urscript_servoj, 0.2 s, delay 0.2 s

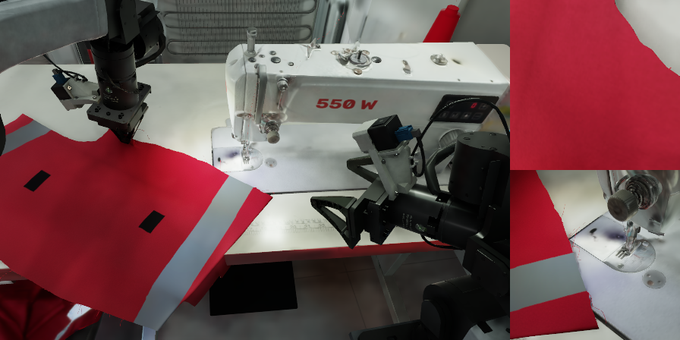R joints 4 15 12 -23 -31 -14, 201 -207 141, 72 58 -38, 62 -78 -1, 92. L joints -29 138 124 -77 -6 -96, 416 104 58, 4 10 -99, 92 -39 -1, 9. Camera -81 -14 530, 63 -16 -76, -18 -98 6
servoj([0.0752, 0.2696, 0.2139, -0.4082, -0.5465, -0.2478]) # right
rq_move(0) # right
servoj([-0.5003, 2.4101, 2.1693, -1.3499, -0.1063, -1.6722]) # left
rq_move(231) # left

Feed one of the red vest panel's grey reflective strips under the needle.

servoj([-0.5152, 2.3898, 2.1006, -1.3297, -0.1005, -1.7696]) # left
rq_move(255) # left
